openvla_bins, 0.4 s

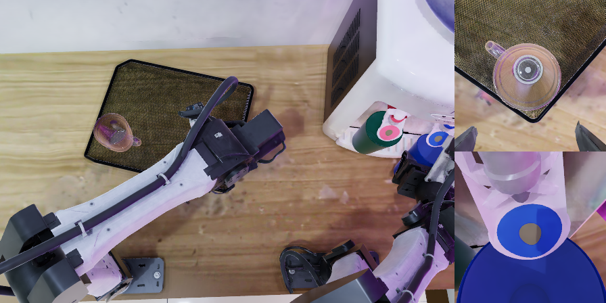R 404 19 739, 25 -62 74, 95 30 -8, 68. L -26 28 709, -11 4 99, 92 -38 12, 91. Camera 808, 0 -28 -96

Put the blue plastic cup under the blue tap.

128 127 125 129 127 129 75 128 128 128 128 128 128 254
